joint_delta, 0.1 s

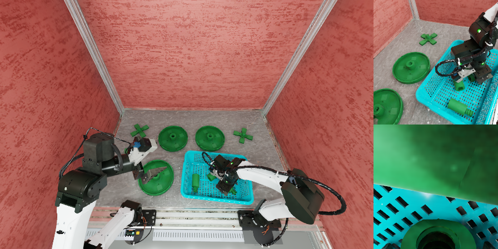R joints 44 83 43 -50 0 -5, 152 -162 19, -2 -2 -100, 75 -67 0, 77. L joints -15 48 86 -71 41 32, 137 156 400, 45 -80 -41, -89 -43 -14, 97. Camera -110 55 878, 63 0 -77, 0 -100 0

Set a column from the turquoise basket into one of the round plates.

R498500500510497494499
